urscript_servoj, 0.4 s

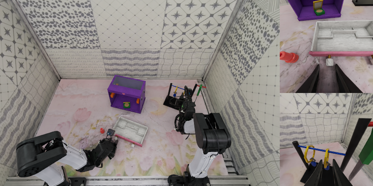R joints 1 102 34 64 13 1, 457 -339 156, 97 -22 -11, -22 -98 1, 25. L joints -59 93 14 37 -30 -22, 223 91 16, 74 -30 -60, -39 -92 -2, 39. Camera -117 -56 884, 63 -1 -78, -1 -100 1
servoj([0.0169, 1.7887, 0.5848, 1.1121, 0.2256, 0.0130]) # right
rq_move(188) # right
servoj([-1.0338, 1.6280, 0.2399, 0.6429, -0.5202, -0.3834]) # left
rq_move(150) # left

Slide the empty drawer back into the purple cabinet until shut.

servoj([0.0475, 1.6756, 0.4355, 1.1293, 0.2587, 0.0168]) # right
rq_move(186) # right
servoj([-1.0004, 1.6965, 0.2650, 0.7437, -0.4809, -0.3404]) # left
rq_move(146) # left
